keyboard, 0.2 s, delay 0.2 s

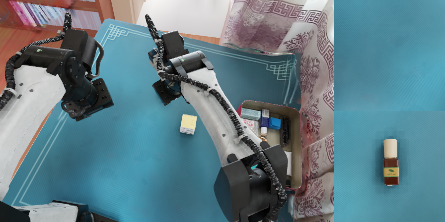R 8 599 345, -15 93 32, 83 -6 55, 51. L -186 545 259, 2 99 14, 90 -8 43, 50. Camera 699, 0 91 42, 100 0 0

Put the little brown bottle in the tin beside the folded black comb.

R> r1 x1 L> x1
